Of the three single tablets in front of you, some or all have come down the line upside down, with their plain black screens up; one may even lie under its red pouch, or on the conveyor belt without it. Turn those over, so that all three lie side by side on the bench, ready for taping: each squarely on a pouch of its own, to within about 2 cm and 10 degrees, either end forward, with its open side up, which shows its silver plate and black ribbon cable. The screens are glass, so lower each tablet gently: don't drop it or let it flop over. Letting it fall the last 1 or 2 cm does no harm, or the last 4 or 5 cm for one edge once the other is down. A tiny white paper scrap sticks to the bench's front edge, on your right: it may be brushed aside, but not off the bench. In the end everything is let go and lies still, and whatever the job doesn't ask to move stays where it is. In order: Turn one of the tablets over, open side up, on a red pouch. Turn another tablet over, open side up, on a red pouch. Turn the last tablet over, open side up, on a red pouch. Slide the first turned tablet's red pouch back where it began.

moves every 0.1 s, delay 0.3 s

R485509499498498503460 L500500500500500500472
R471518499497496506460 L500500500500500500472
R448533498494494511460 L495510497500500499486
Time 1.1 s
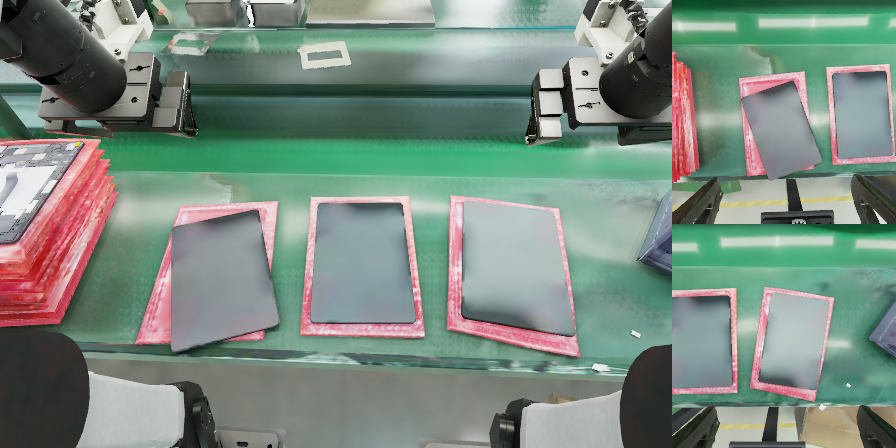C550 R564571334503590544600499494093 L448568341504589546600499494093

R435538497494494515460 L491520494501500497500
R426540497495494518467 L483537489502500495500
R423540499495495519486 L480543487506500493500
R422539501495495520500 L478547488509502492500
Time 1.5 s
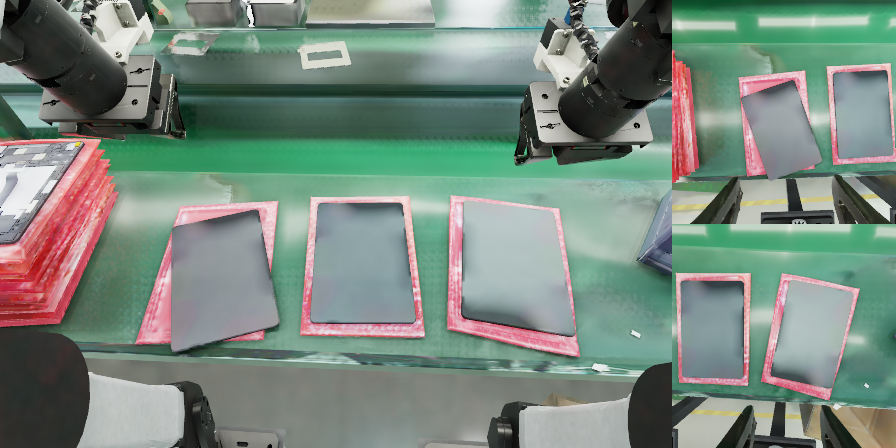C550 R554579333496593537600504501035 L447570340504589545600498494066

R421539503495496521500 L478548492511504492500
R420540504494496522500 L478549495512505493500
R418542505493496522500 L478550496512506493500
R417542506493495522500 L477549495513506493500
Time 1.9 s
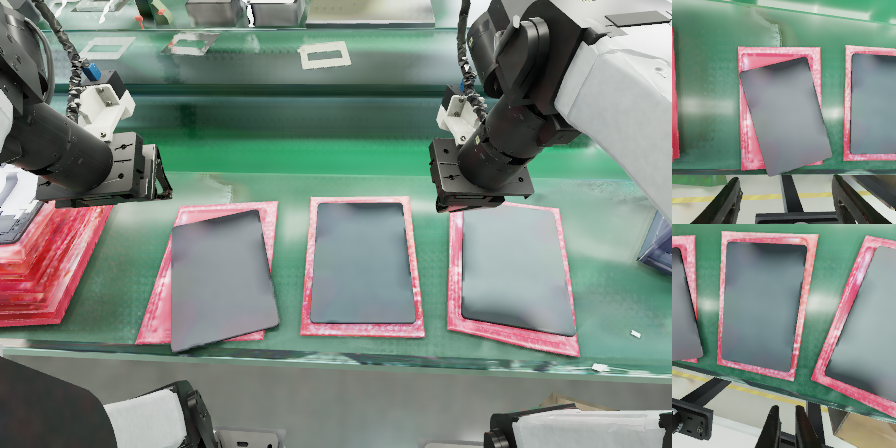C550 R532593331480594526598518510012 L440586333508590542600491501066

R416541506493495523500 L476549495513506494500
R415540506493495523500 L477549496512507494500
R415539505493494524500 L479549497511507495500
R424537505495495522500 L484542500511507497500
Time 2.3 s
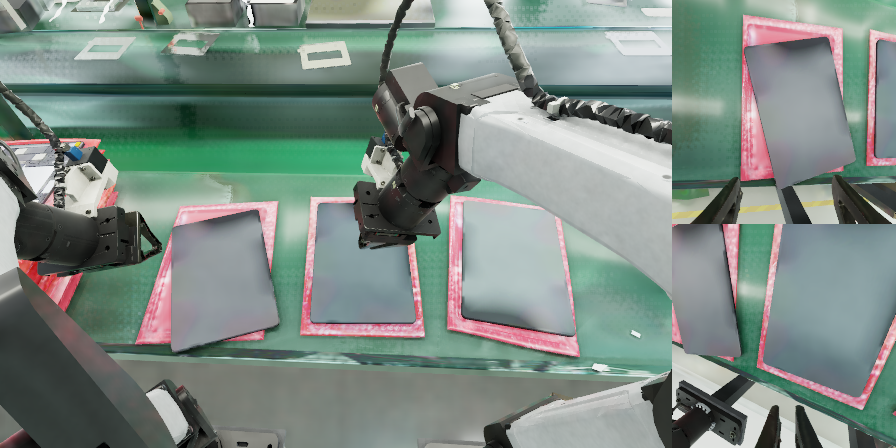C550 R505611329461591513591537516012 L430609326517587547598479504066

R433536505496495520500 L488536502511506499500
R453530506498497516500 L493527505510506501500
R468526506500499513500 L496521506508504501500
R482513504501500509500 L498510506507503501500
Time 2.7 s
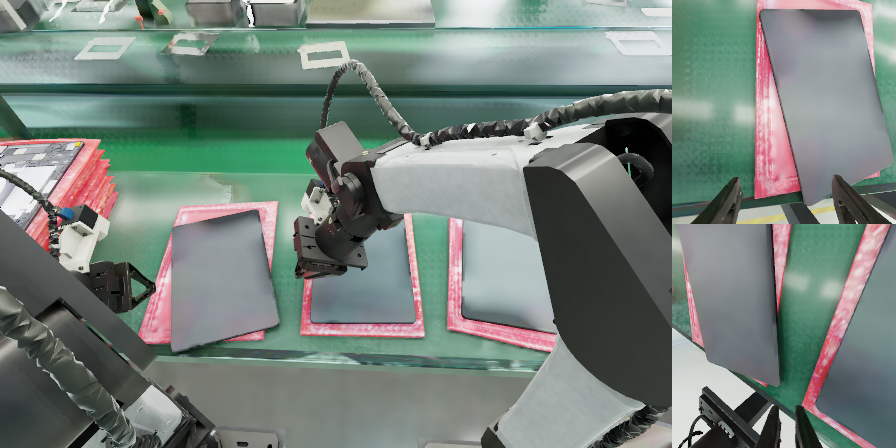C550 R482628328446584500583553518012 L423627322524583550596471502066

R488503503501500507500 L499503505505502500500
R490497502501499505500 L501499504504501499500
R493498499500499504500 L503499503503501498500
R495499497499499503500 L504499502503501497500
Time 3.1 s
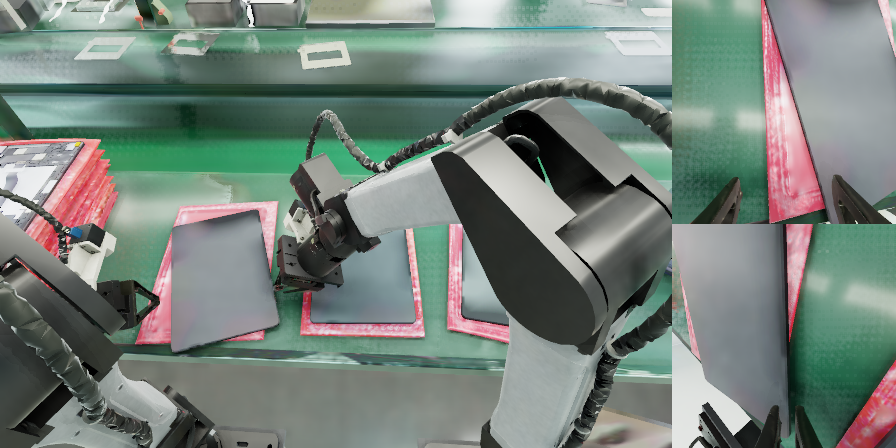C550 R474637329439579499578560517012 L422634323525581553596472498066

R496500496498499502500 L505499501503501497500
R497501496 L505499500502501497500
R499502497 L504499500
R500502498 L503500499
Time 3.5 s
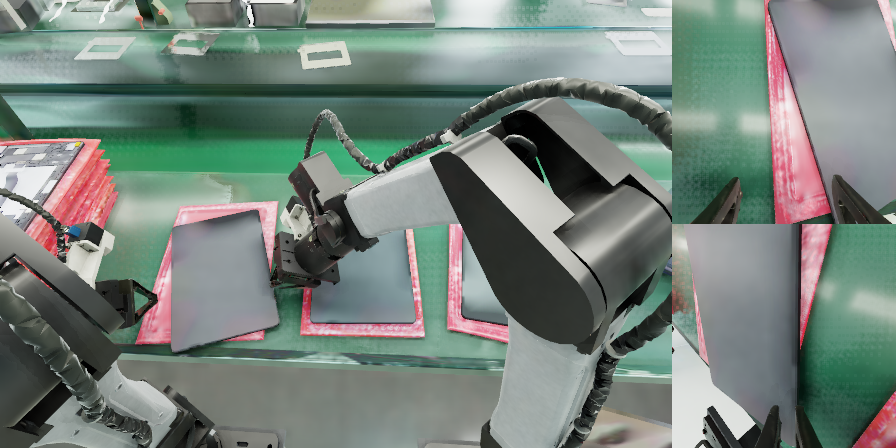C550 R473636331436577501576563519012 L421634324524580555596474497066

L502500499
hold
hold
hold
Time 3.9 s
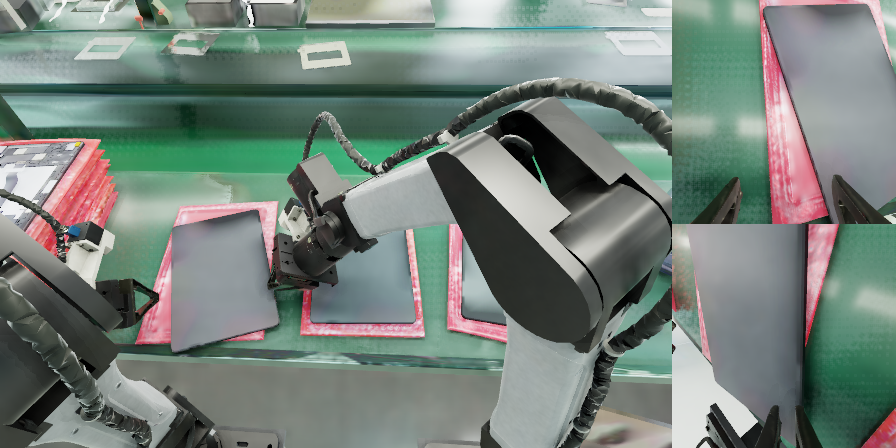C550 R472636330436576499575564518012 L421633324525579556596473495066

R503505498500499500500 L504506497
R505509495 L507512495
R505513496 L507518495
R503513499 L502519498
R500511503 L496516502501500503500
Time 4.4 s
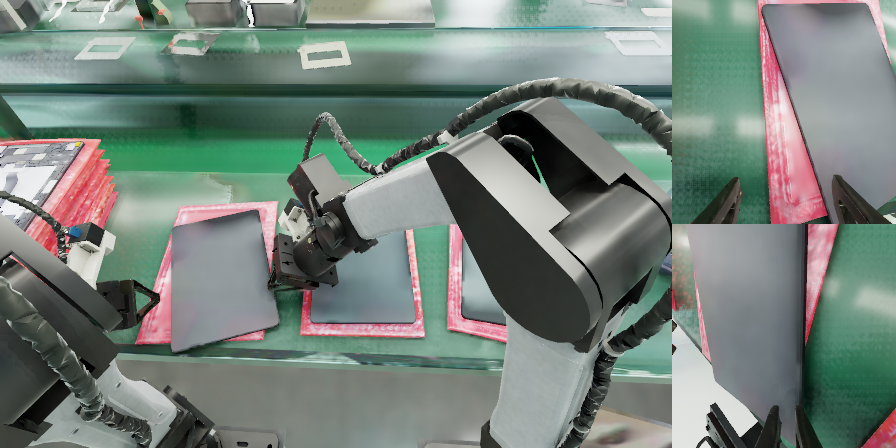C550 R472637329435576498575564518012 L423634323526579556596471495066

R499510504503499501500 L493513504502500504500
R499507504503499501500 L492509504502500504500
R500508504 L495511500500499503500
R501507504 L497510498498499502500
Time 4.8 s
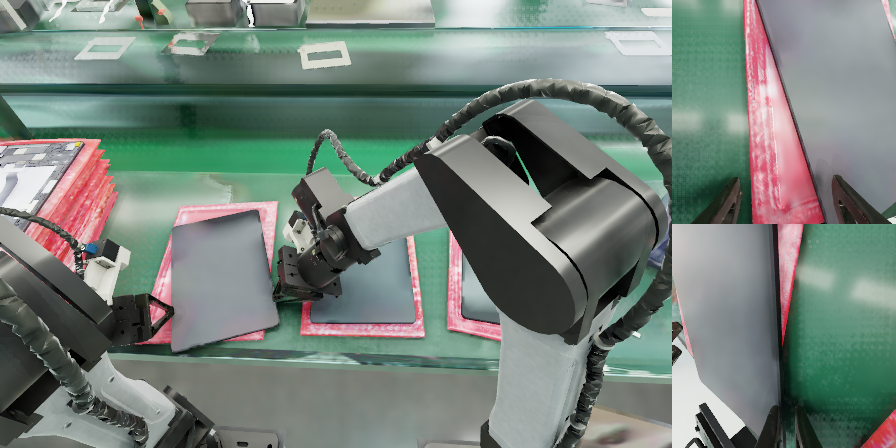C550 R473641328436577497575564517012 L426640322529578555595468495066

R502507503 L498510496496499502500
R502507503 L498510494495499502500
R503507503 L499510494494499501500
R503507503 L499510494494499501500
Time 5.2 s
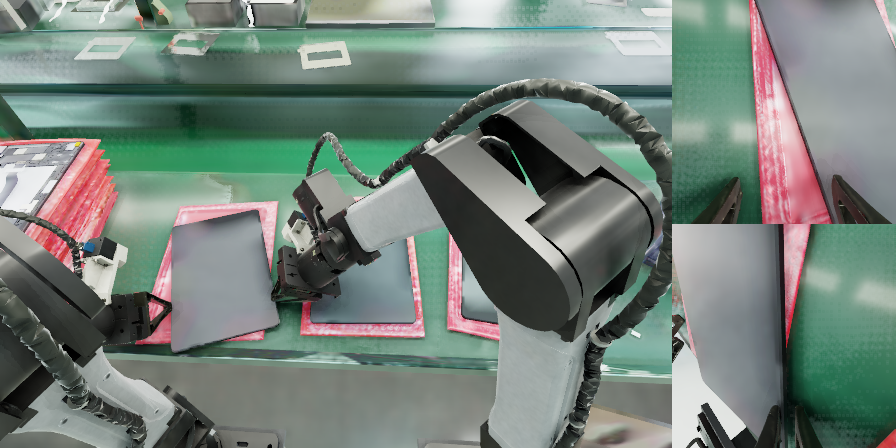C550 R473642328434575497574565517012 L424640324527576559595471493066

R503507503 L499510494494499501500
R503507503 L499510493494499501500
R503507502 L500510493494499501500
R503506502 L500509493494499501500
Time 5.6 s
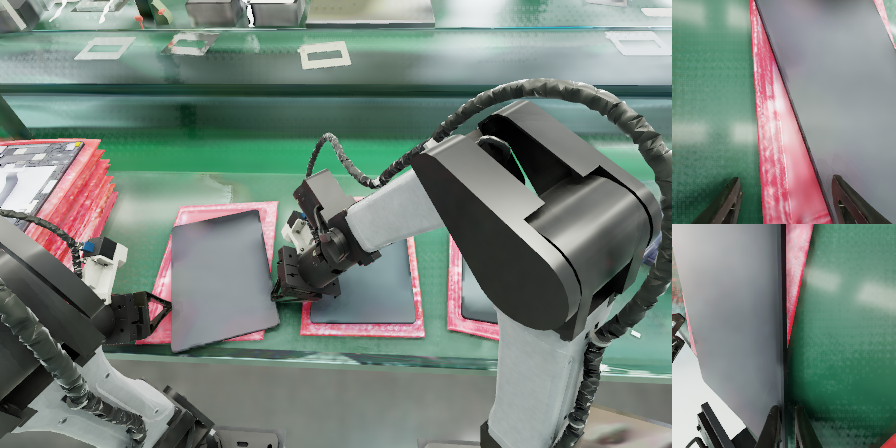C550 R472642328434575497573566518012 L424640324527576559595471493066

R503506502 L500509493494499501500
R503507502501501497500 L500509494495499501500
R503507502501501497500 L500509493494499501500
R503506502 L500509493494499501500
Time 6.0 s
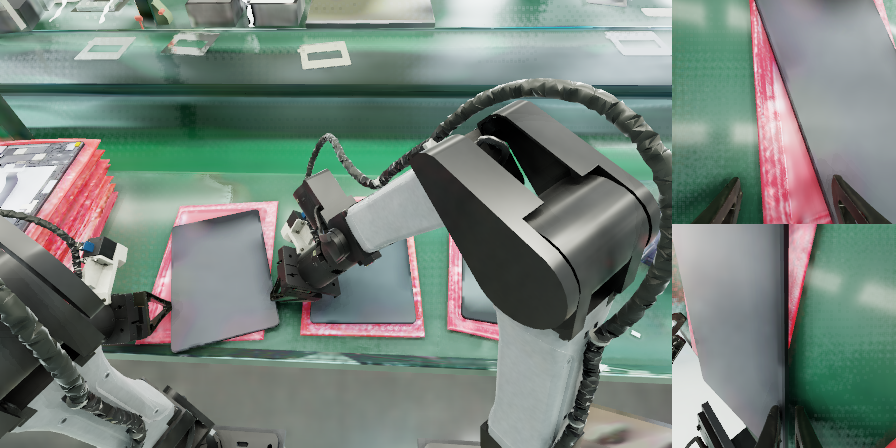C550 R472642328433574497573566519012 L424640324527576560595471493066

R501501503501502497500 L500508493494499501500
R498495503502503497500 L500506493494499501500
R491492503502504499500 L500506494495499501500
R484490502503505500500 L499506494495499501500
R478488500503509502500 L499506494495499501500
R474486498503513503500 L499506494495499501500
R472487494502516504500 L499506494495499501500
R471487491501518504500 L499506494495499501500
R470488490500518504500 L499506494495499501500
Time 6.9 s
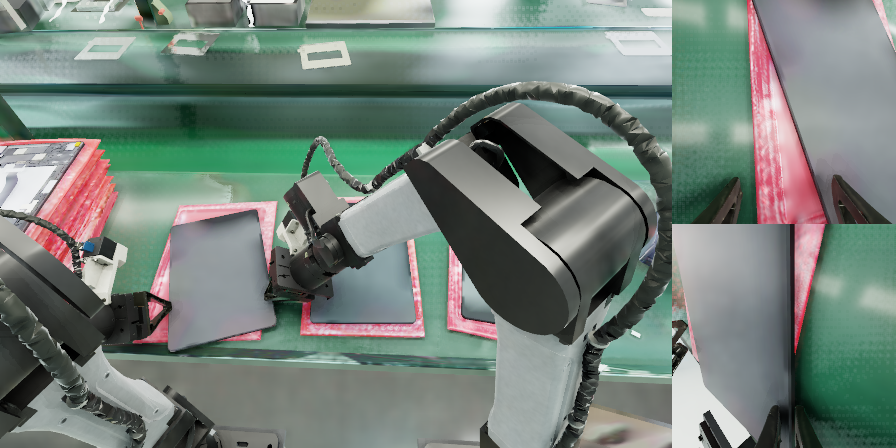C550 R469641328434575501574565516012 L424640324527576560595471493066

R470489489500518504500 L499505494495499501500
R469489488499515505500 L502505494495499500500
R467489486499511506500 L507504493495499498500
R468491483498504507500 L512502493495499496500
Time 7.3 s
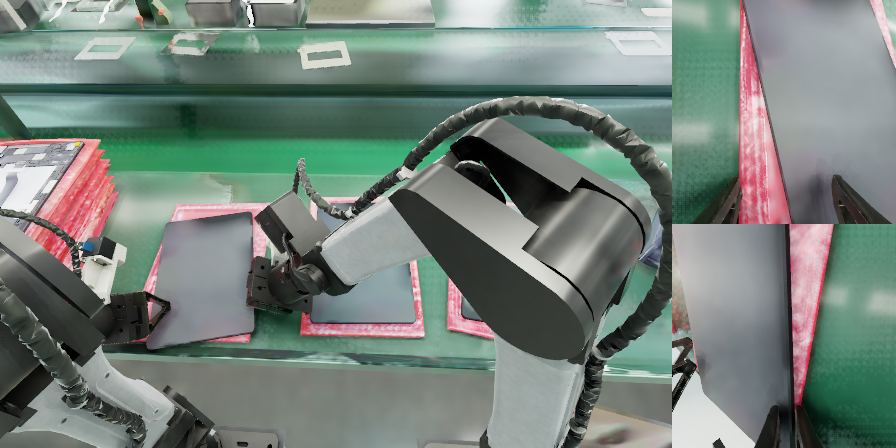C550 R462641326436576514577564506013 L423640324525576560596473493066

R471492480497499507500 L517502492496499494500
R473492482496496508500 L519501493497500492500
R475492483496495508500 L521501494497500491500
R476492483496494508500 L522501495498500490500
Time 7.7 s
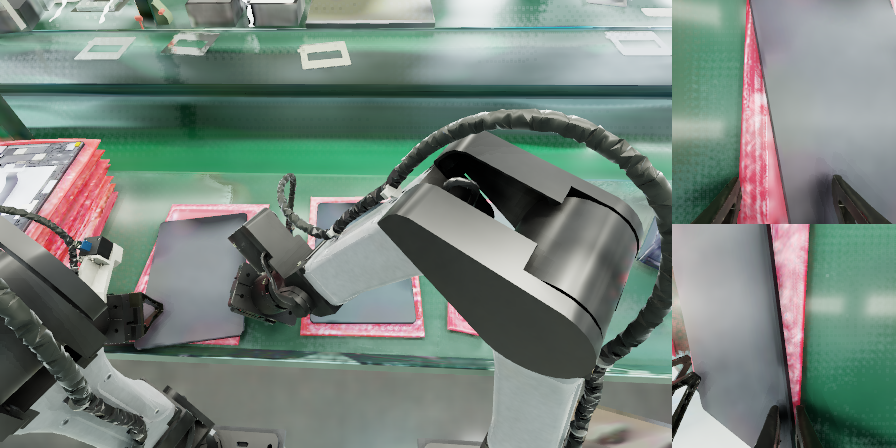C550 R459641325441577525579562497013 L420641324519579558598480495066

R476492483496494508500 L521501495498500490500
R476491483496494508500 L522501494498500490500
R476491483496493508500 L522500494498500490500
R476492483496493508500 L521500494498500490500
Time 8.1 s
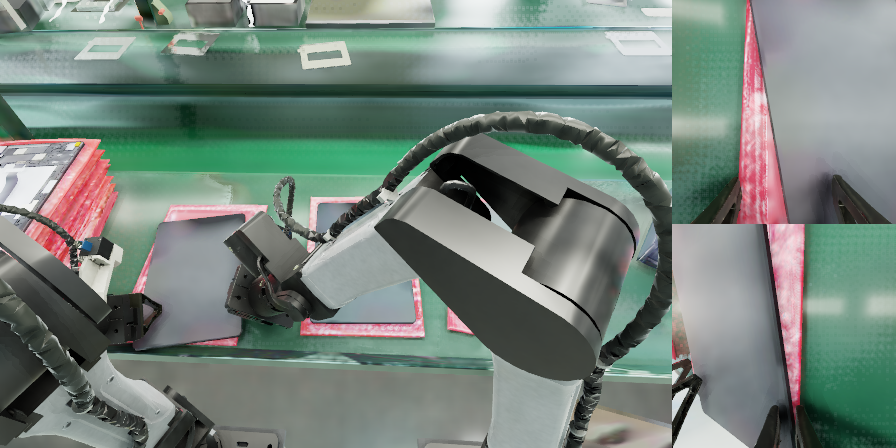C550 R459641324441577526579562496013 L419641324518580558598481495066

R476491483496493508500 L521500494498501489500
R476491483496493508500 L521500494498501489500
R476491483496493508500 L521500494498501489500
R476491483496493508500 L521500494498501489500
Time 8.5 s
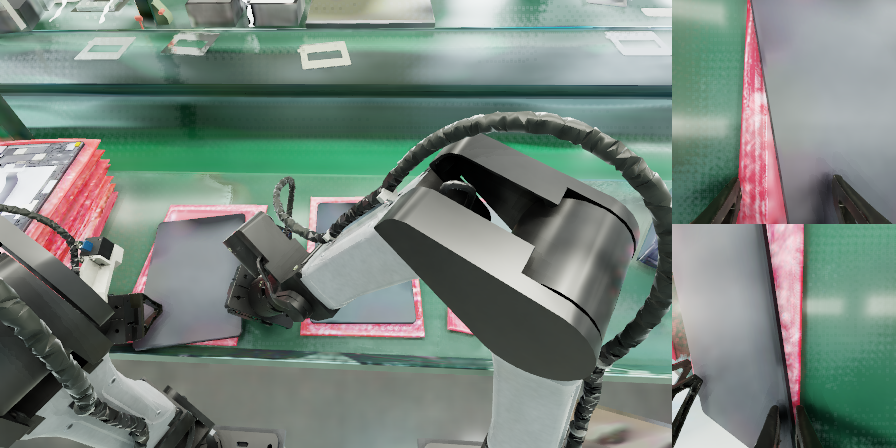C550 R459641324441577526579562496013 L419641324517580558598482496066

R476491483496493508500 L521500494498501489500
R476491483496493508500 L521500494498501489500
R500500500500500500500 L500500500500500500500
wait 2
R498500498
R500499499498498501500
R503496500495495502500
R505495501493493502500
R503495498494493502500
R502495498496496501500
R500495498497497500500
R500495498
R500495498
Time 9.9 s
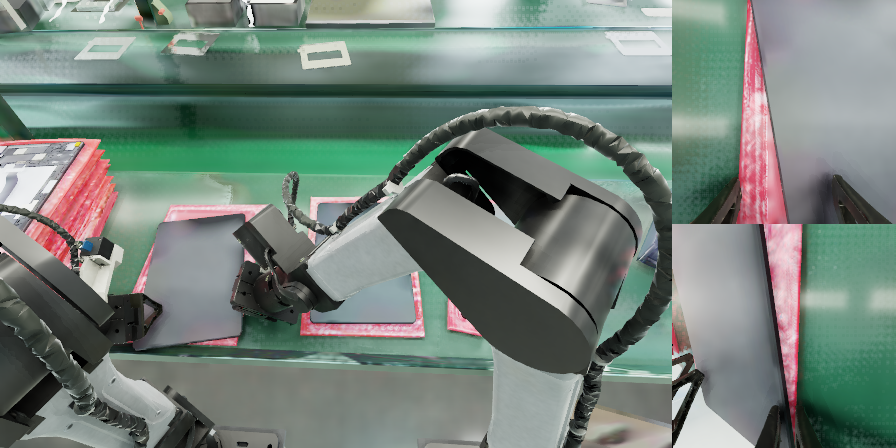C550 R459641325438576520577563497012 L419641324517580558598482496066

R500495498
R500495499
R500496500
R499496501
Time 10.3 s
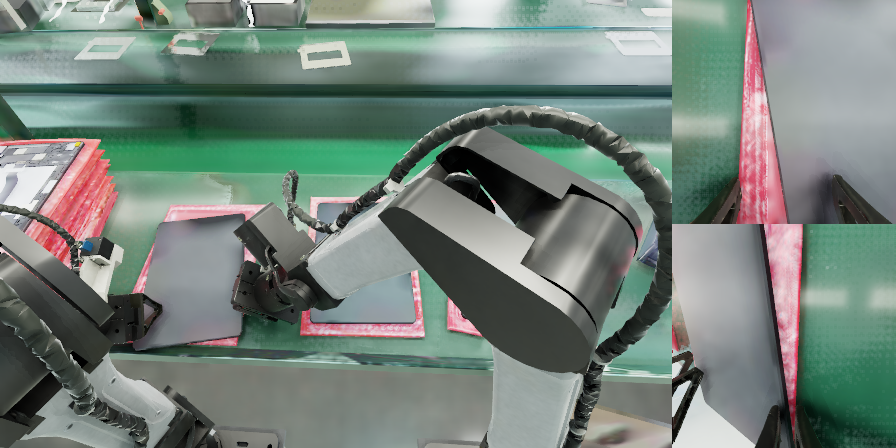C550 R459641324438577519578563497012 L419641324517580558598482496066

R499496501
R499496502
R499496502
R499496502
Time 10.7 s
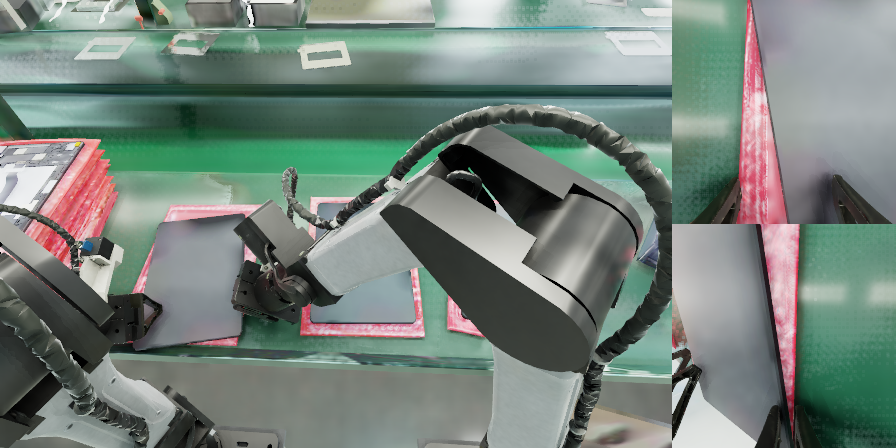C550 R460641324439577516578562496012 L419641324517580558598482496066

R499496502
R499496501
R499496501
R499496501
R499496502
R498497502
R499498502
R499498502
R499498501
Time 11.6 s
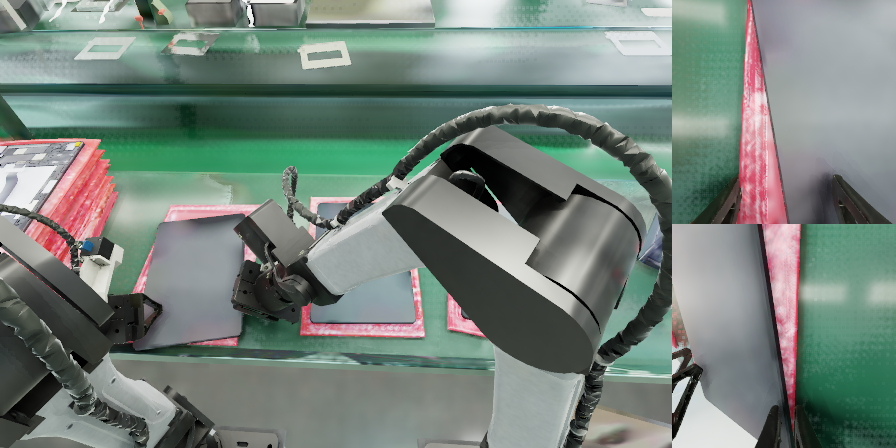C550 R460641324439577516578562496012 L419641324517580558598482496066

R499498501
hold
hold
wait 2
R496501501 L500502500
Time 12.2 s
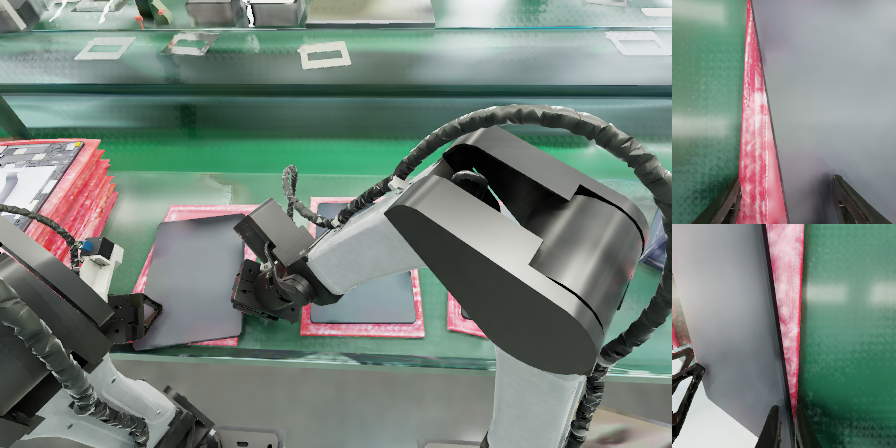C550 R460641324439577516578563496012 L419641324517580558598482496066

R492502500501501501500 L500504500
R485500497501501502500 L500504500
R481499495500502503500 L500504500
R477500492500502503500 L500504500
R473500491500502503500 L500504500
R471502491500503503500 L496504499499501498500
R473506491499504502500 L493503499499502496500
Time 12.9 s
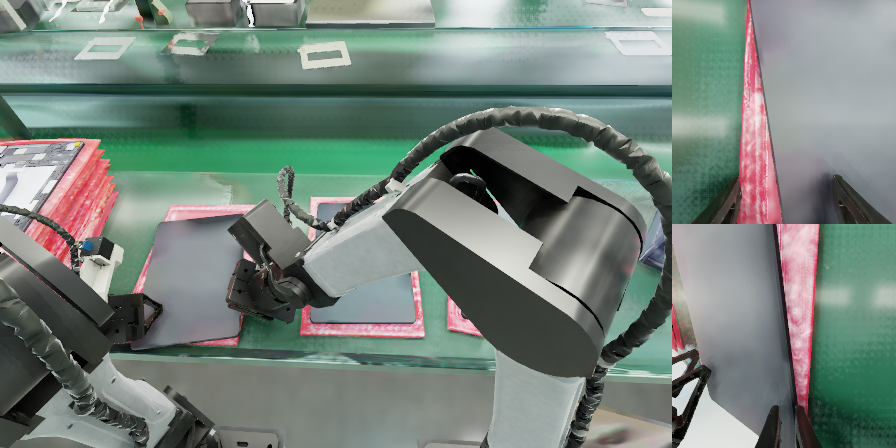C550 R458640324438576519577563496012 L419641324517580558598482496066

R481511494498505500500 L489503498498504493500
R487514496498505498500 L485503497498505493500
R491513498498504498500 L487504496498504497500
R493512498498503498500 L490505497498503502500
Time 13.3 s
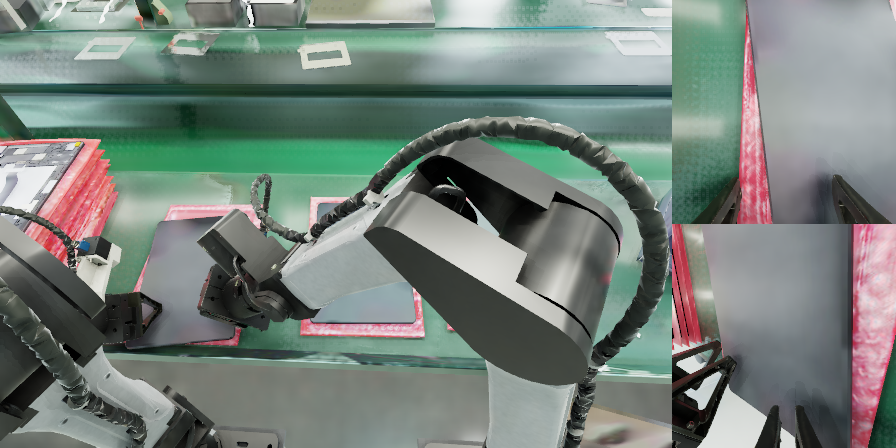C550 R449637320434573520574567498012 L419641324522579558597477495066

R496512498498502498500 L490506497498502506500
R498513499498502498500 L490507497497502506500
R499513498498502497500 L489507496497501506500
R499513499498501497500 L489507496497501506500
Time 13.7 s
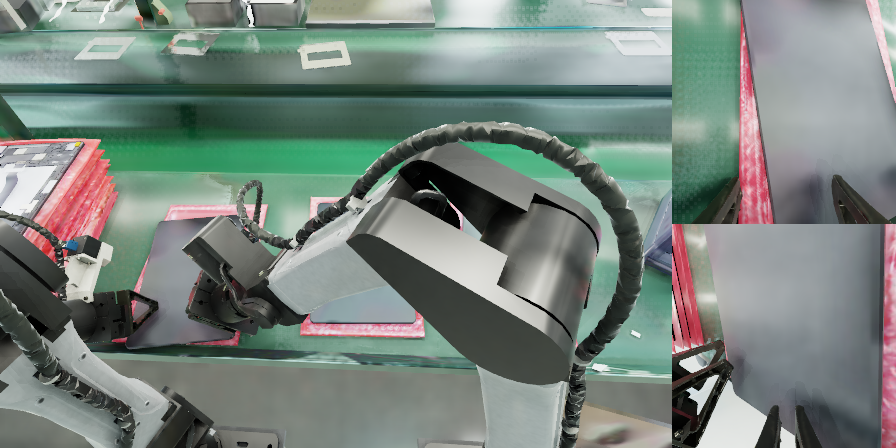C550 R446637319435573521574567496012 L419640324531576557594467492066

R499513498499501497500 L489507497497501506500
R500514498498501497500 L489507496497501506500
R501513497498501497500 L489506497498500506500
R501508499 L489506497498500505500
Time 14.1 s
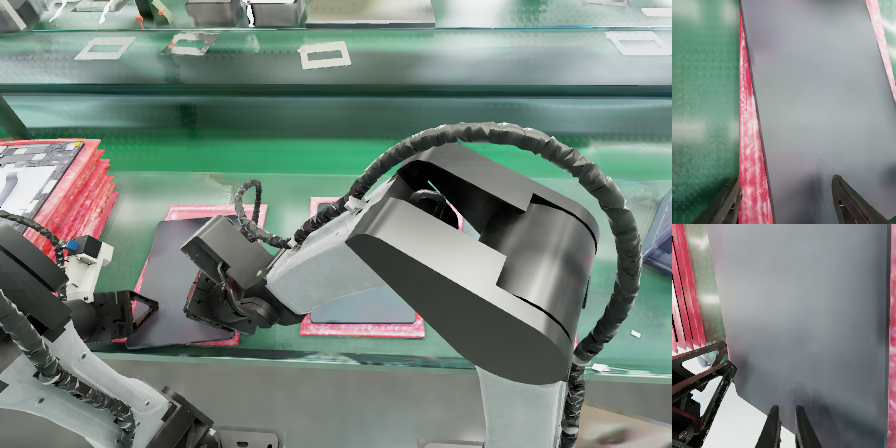C550 R445637320434572521573568496012 L419640324531576557594467492066

R501505499 L490506498497500505500
R501505499 L490506498497500505500
R501505499 L490506498497500505500
R501505499 L489506497497500505500
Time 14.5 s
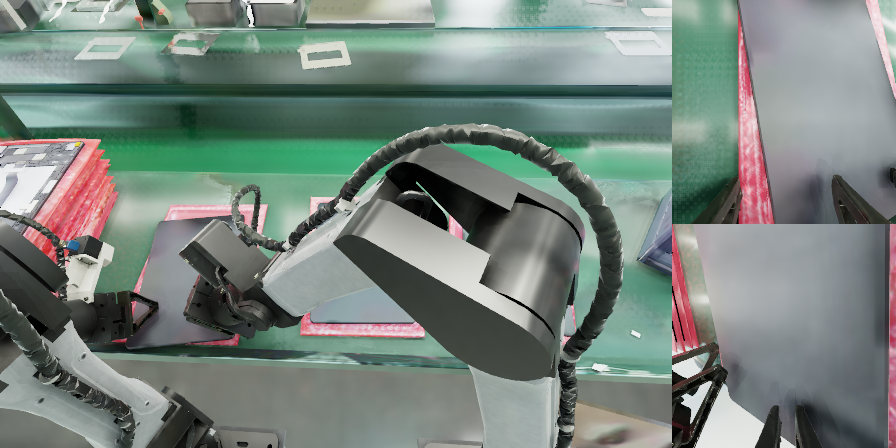C550 R445639319436574521574567494012 L419640324531576557594468491066

R501504499 L490506498497500505500
R501504499 L490506498497500505500
R501504499 L490506498498499505500
R501504499 L489506497498499505500
R501504499 L489506498498499505500
R501504499 L490506498498500505500
R509498513499498497500 L490506498497500505500
R517492527499496495500 L490506498498500505500
R529493525499495495500 L490506498498500505500
R540494517499496496500 L490506498498499505500
R535499501499494498500 L490506498497499505500
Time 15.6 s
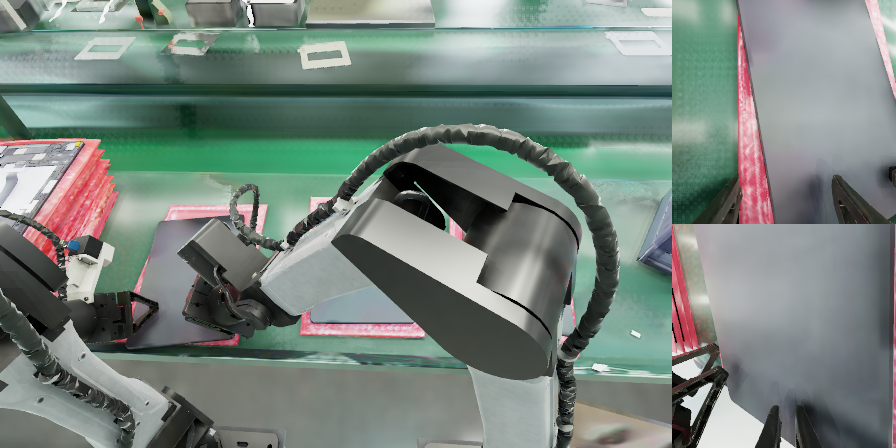C550 R445639320436574520575566494012 L419640324531576557594468490066

R530500493499494499500 L490506498497499505500
R520505492499495499500 L490506498497499505500
R515510493499496499500 L490506498498499505500
R514512493499498498500 L490506498498499505500
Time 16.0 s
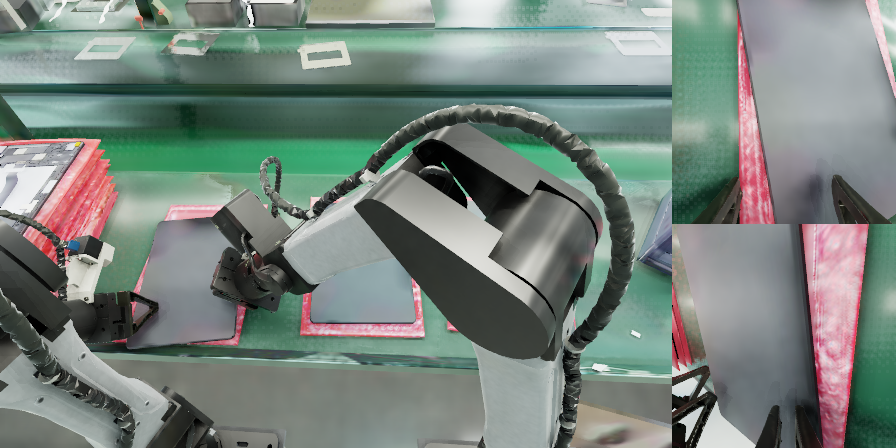C550 R453639329438576520577564494012 L419640324531576557594468490066

R514515493498498497500 L490506498497499505500
R514515493498499496500 L490506498497499505500
R514514493498499496500 L490506498497499505500
R514514493498499495500 L489506498498499505500
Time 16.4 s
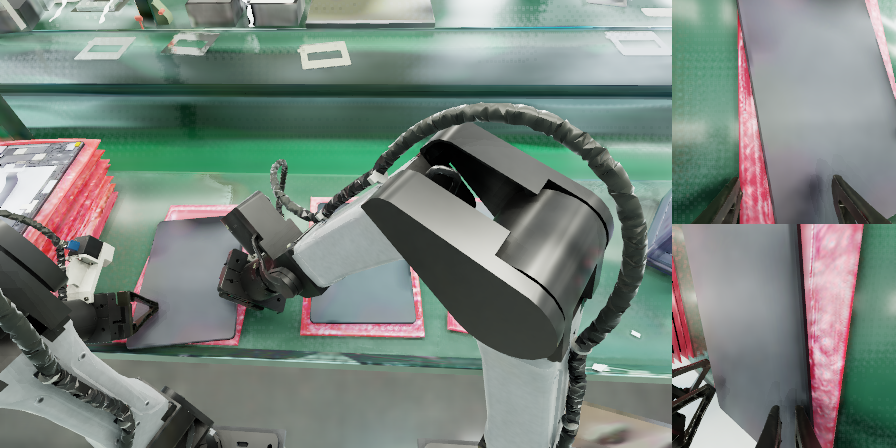C550 R454639328436574520575566497012 L419640324531576557594468490066

R514514493497499495500 L489506498498499505500
R514514493497499495500 L489506498497499505500
R514514493497499495500 L490506498497499505500
R514514493497499495500 L490506498498499505500
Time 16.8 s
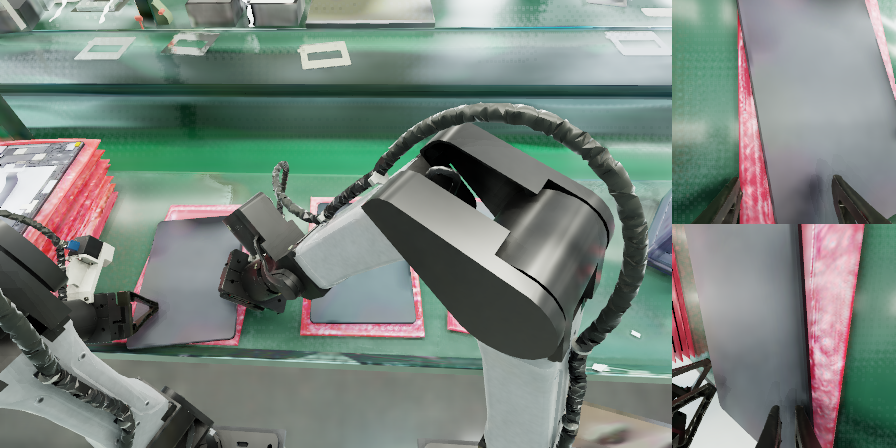C550 R454639328435573520574567497012 L419640324531576557594468490066

R514514493497499495500 L489506498497499505500
R514514493497499495500 L490506498497499505500
R514514493497499495500 L490506498497499505500
R514515493497499495500 L489506498497499505500
R514514493497499495500 L489506498498499505500
R514514493498499495500 L489506498498499505500
R500500500500500500500 L490506498497499505500
L490506498497499505500
L490506498498499505500
R502501502 L489506498498499505500
R506498500499500498500 L490506498497499505500
R513492497498500496500 L490506498497499505500
R517489494497499495500 L490506498497499505500
R516490493498499495500 L489506498497499505500
R514490494498499496500 L489506498498499505500
R510490497 L489506497497499505500
R508490498 L490506498497499505500
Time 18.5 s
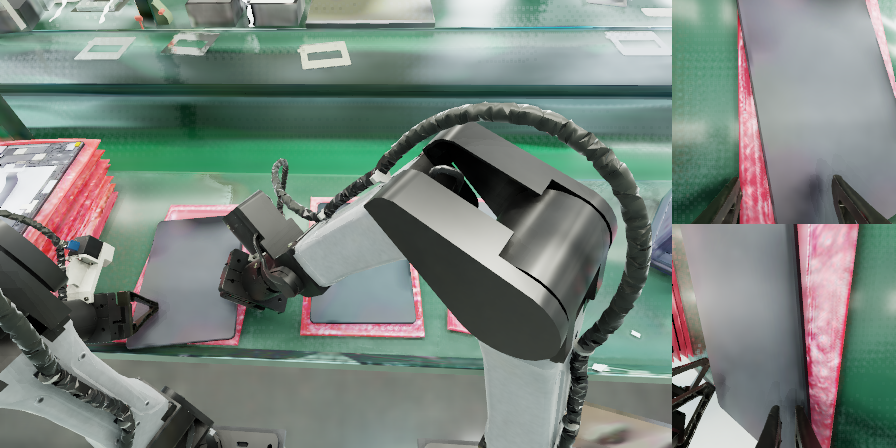C550 R455639327437575518576565496012 L419640324531576557594468490066

R506488499 L490506498497499505500
R504486501 L490506498498499505500
R502486502502499502500 L489506498498499505500
R501489501502499502500 L490506498497499505500
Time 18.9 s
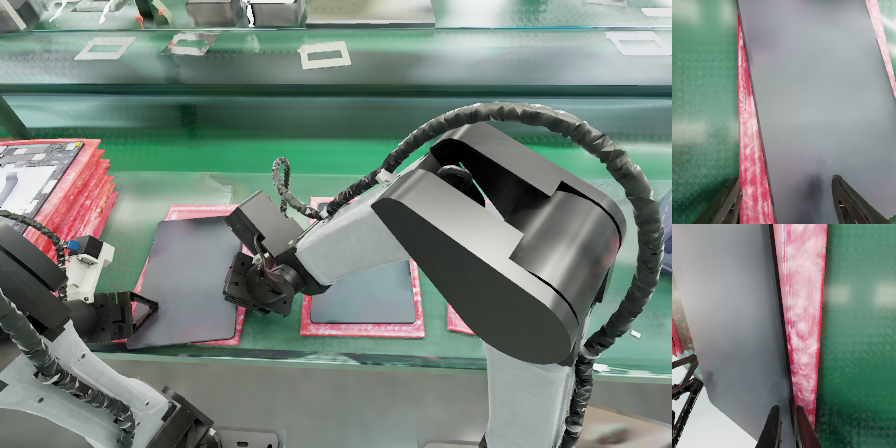C550 R457640326439578516578562495012 L419640324531576557594468490066

R500495499 L490506498497499505500
L490506498498499505500
R500502498 L489506498498499505500
R500502499 L490506498497499505500
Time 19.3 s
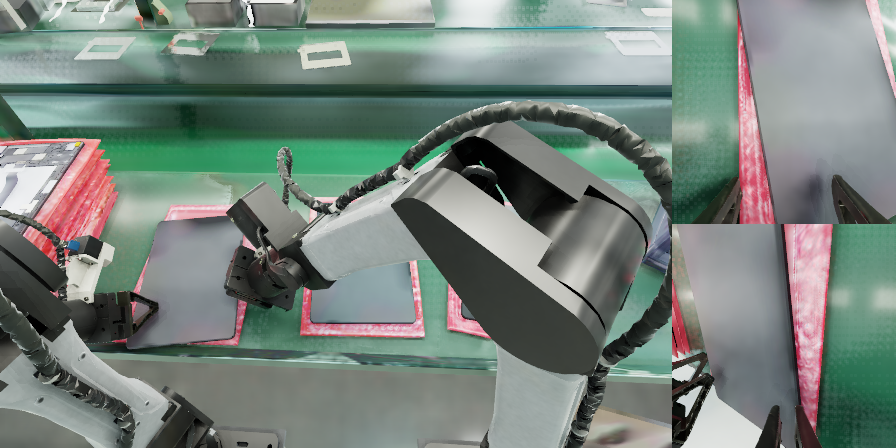C550 R458636327439577518578563496012 L419640324531576557594468490066

R500502499 L490506498497499505500
R500502499 L490506498498499505500
R500502499 L489506498498499505500
R500502499 L490506498497499505500
R500502499 L490506498497499505500
R500502499 L490506498498499505500
L490506498498499505500
R499506499 L490506498497499505500
R498512499 L490506498497499505500
R498516499 L490506498497499505500
R497519500 L489506498498499505500
R497518501 L489506498498499505500
R496514502 L490506498497499505500
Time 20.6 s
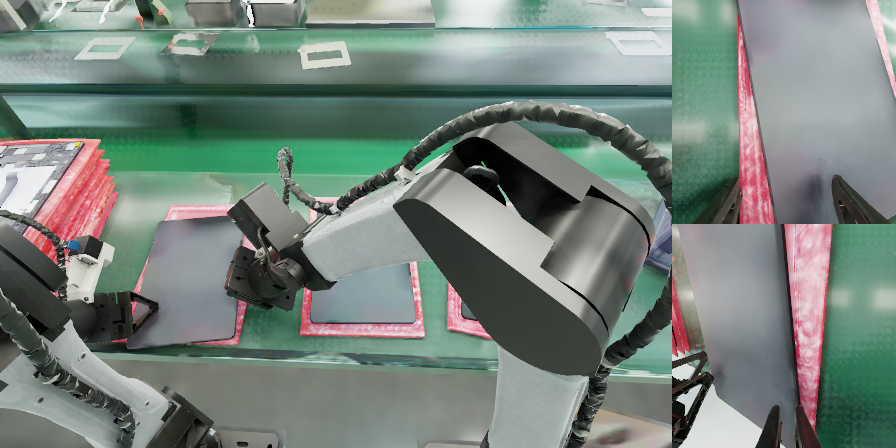C550 R458637327439577518578563496012 L419640324531576557594468490066

R493509502 L490505499497499505500
R492509501 L489504500498498505500
R488508497 L488503500498496505500
R484508494 L487502501497496505500
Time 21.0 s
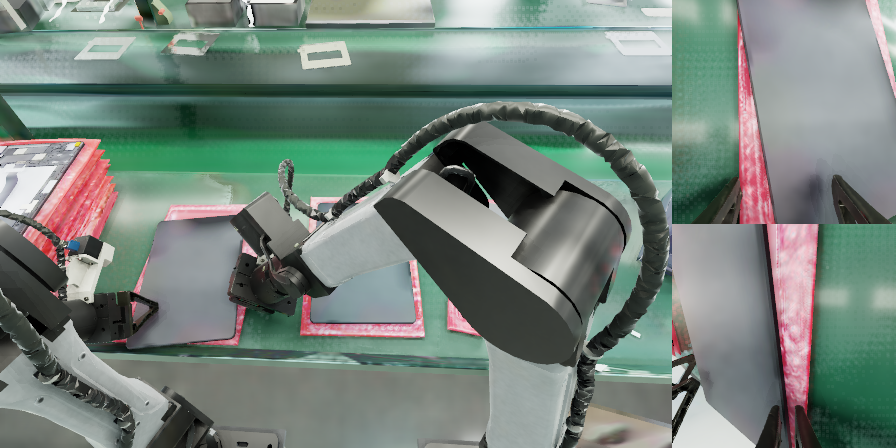C550 R458640327439577518578563496012 L419640324531576557594468490066

R476507490 L487502501497496505500
R471507488 L487503501498497505500
R471506488 L490504500498497506500
R474506488 L492505500498498506500
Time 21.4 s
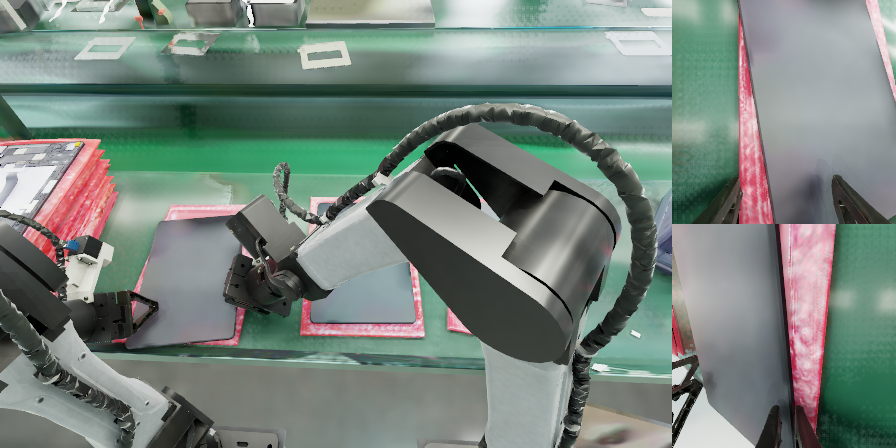C550 R456641327438576519577564497012 L419640324531576557594468491066

R482506491 L492505500498498506500
R483506491 L492504500498498505500
R483506491498498502500 L492504499498498505500
R483506491498498503500 L492504499498499505500
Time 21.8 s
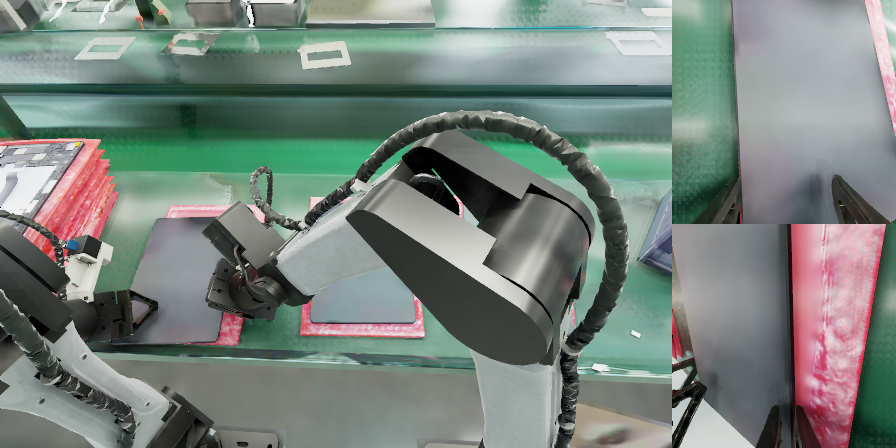C550 R451641325440577521579562497012 L419640324530576557594468493066

R483505491498497503500 L493504499498499505500
R483506491498497503500 L492504499498499505500
R483505491498497503500 L492504499498499505500
R483505491498497503500 L493504499498499505500
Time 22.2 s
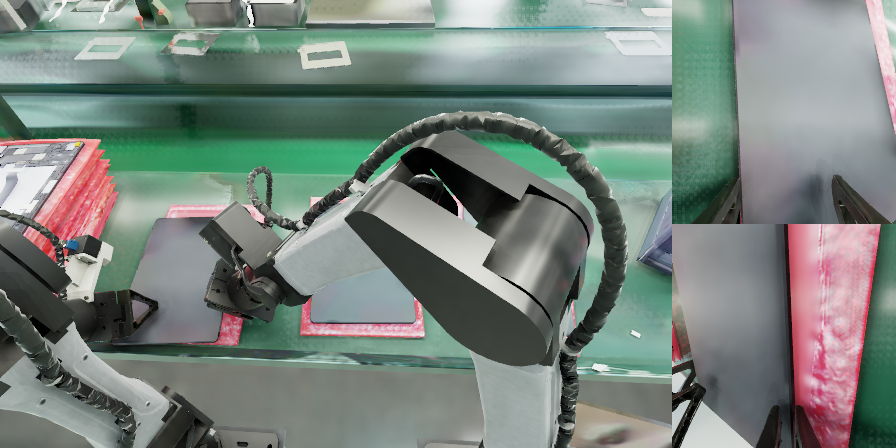C550 R451641325441578521579561496012 L419640324530576557595468493066

R483506491498497503500 L493504499498499505500
R483506491498497503500 L493504499498499505500
R483505491498497503500 L492504499498499505500
R483506491498497503500 L492504499498499505500
R483505491498497503500 L492504499498499505500
R487500494498493505500 L511504497496495498500
R490495498499488507500 L529504495495491491500
R490495497499488507500 L527496498497492491500
R489496496499490506500 L521487501500495488500
R487496496500493505500 L522477500500497483500
R486496496501495505500 L524466500500498480500
R486496497501496505500 L527452500501498476500
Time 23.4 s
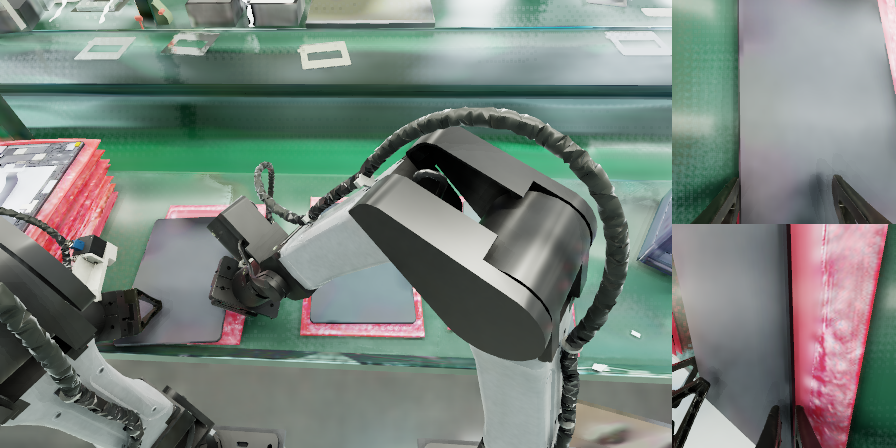C550 R452641326439577517578562498012 L420640324524578557596471499066

R486496497501496505500 L531442499502498474500
R487497497501496505500 L539436499503498472500
R488498497500496504500 L545434500504498471500
R492500497500497503500 L551436502506498471500
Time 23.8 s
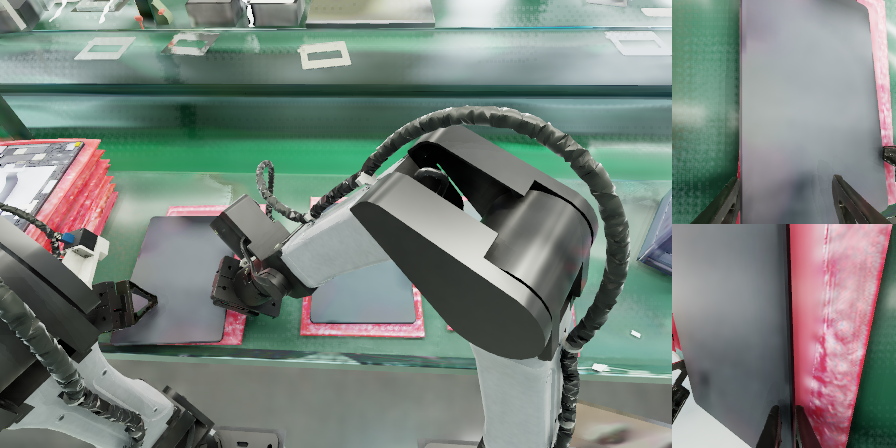C550 R452641325439577515578562499012 L420635323528580553593464504066

R496502497500498502500 L555439504507498471500
R498504497 L558445506508498472500
R500506497500499500500 L560449508508498472500
R501508497 L549454510510497477500
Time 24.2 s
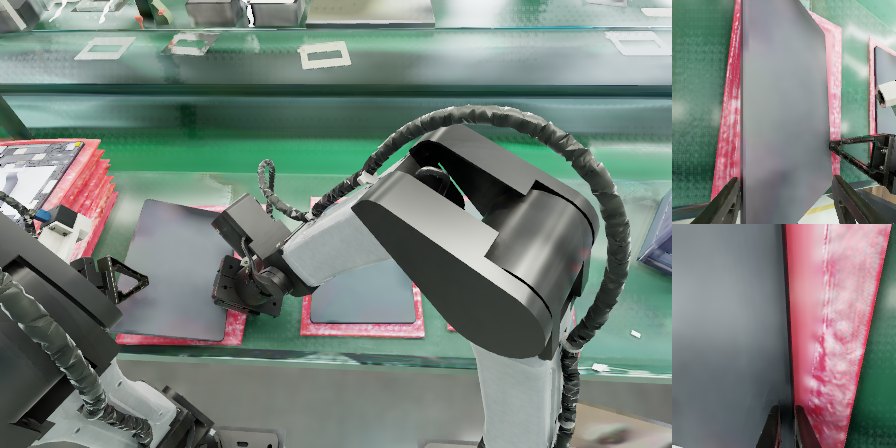C550 R453640325438577515578563499012 L424621323536576554589454506066

R502510496 L536459512512496483500
R502510496499499498500 L524466512512496488500
R502511496 L518471512511497490500
R510499506 L510476512510497493500
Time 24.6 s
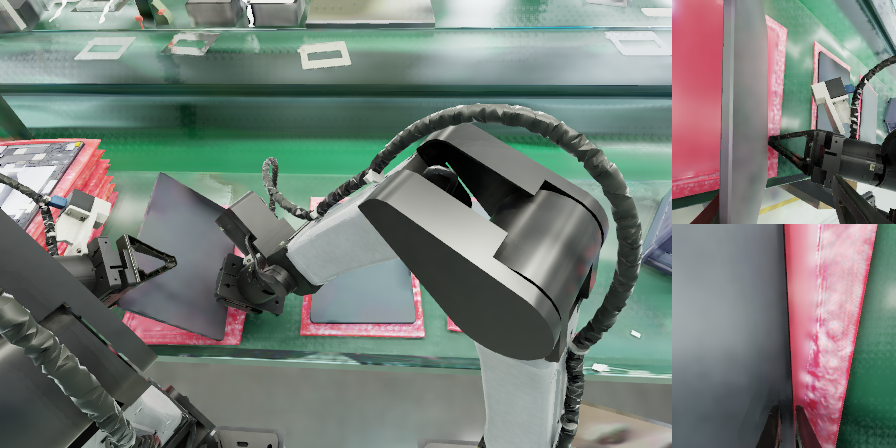C550 R454640326438577515577563499012 L440611322552567553577436506066

R519487516 L505479511510498496500
R522462528503501492500 L501481511511498499500
R521435538507503488500 L497483512512498502500
R512412540513504484500 L495484513512498503500
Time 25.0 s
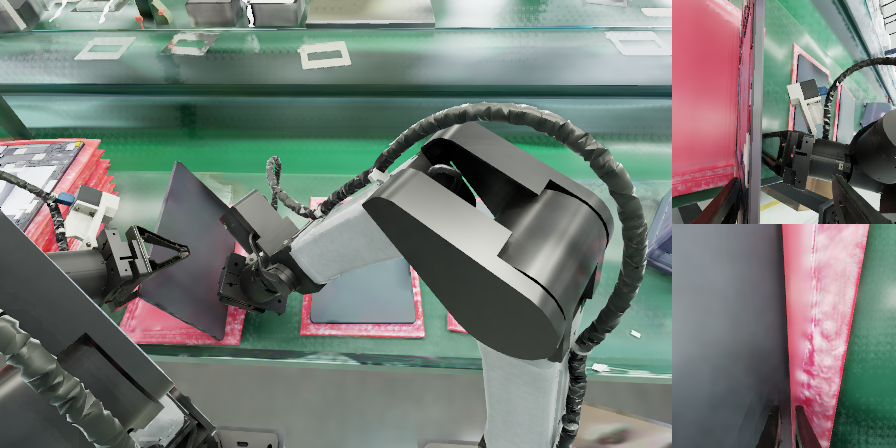C550 R454639326437576514577564500012 L445608323556562555570429508066

R512408536514505480500 L494484513512499504500
R514423527513507472500 L494486512512499504500
R516438521512509466500 L493488511510499504500
R506469512511510461500 L493491509508500504500
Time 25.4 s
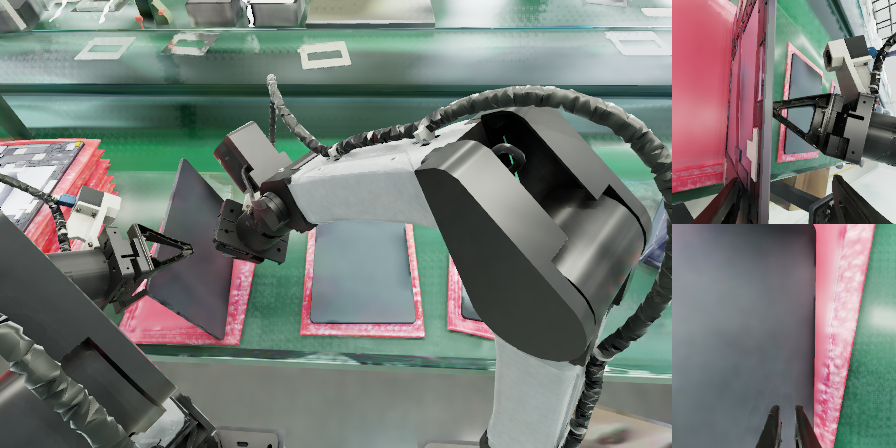C550 R455618339441578522580559504012 L447606322559559555567426509066

R500495506510512458500 L494494507505500504500
R503517500508512461500 L495496505503500503500
R508521498507512466500 L497499502
R521516500504511475500
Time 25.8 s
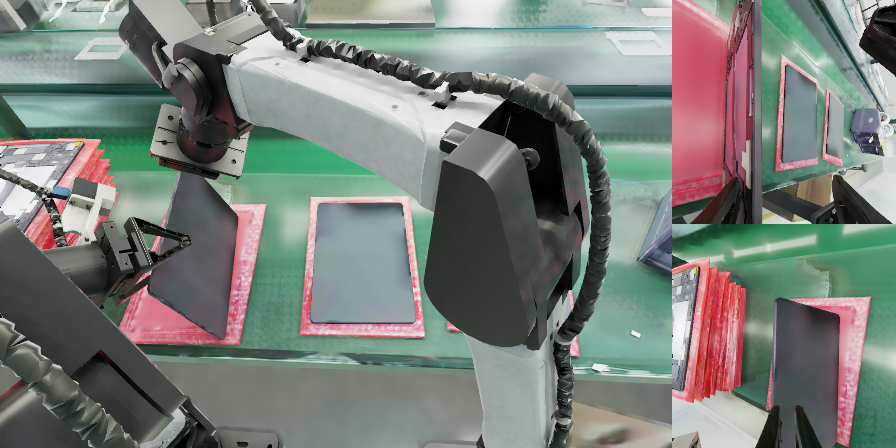C550 R448590349457580540589544510012 L446603325557556560568426504066

R524505504504509484500
R526502505503508489500
R521500506502507492500
R517500506502506494500
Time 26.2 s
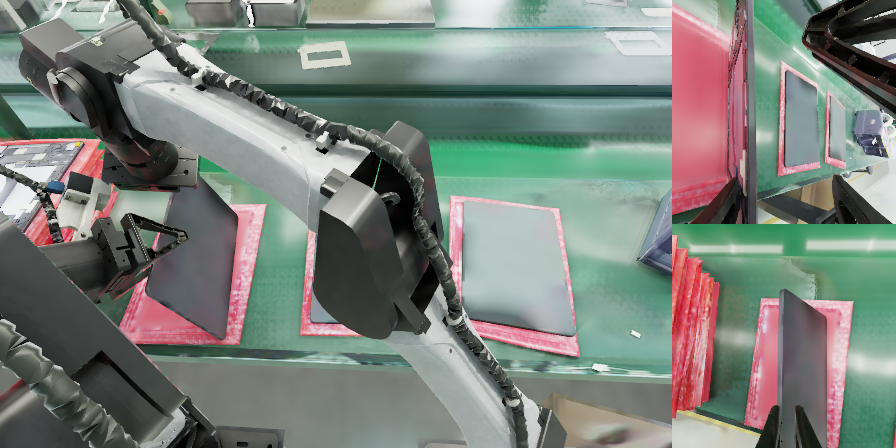C550 R441594346477586546597521509012 L445603326556555562569428502066

R515499506502506495500
R512500506502505496500
R507500504502503498500
R503500503
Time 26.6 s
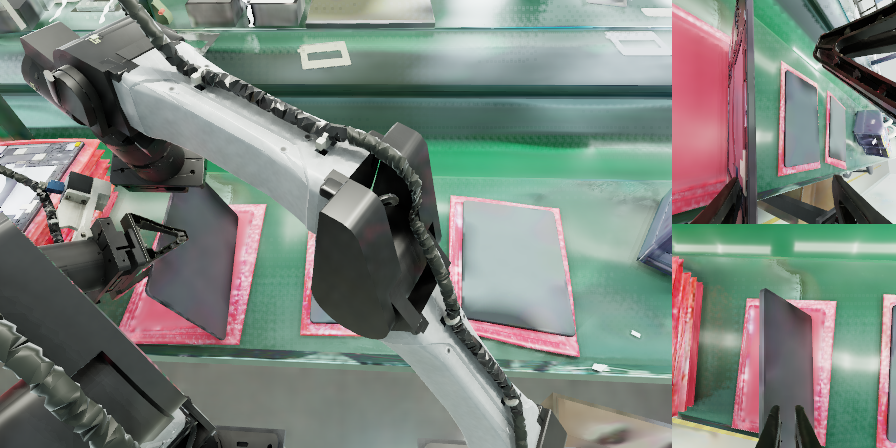C550 R445594346484587547599514507012 L445603326556555562569428502066

hold
hold
hold
hold
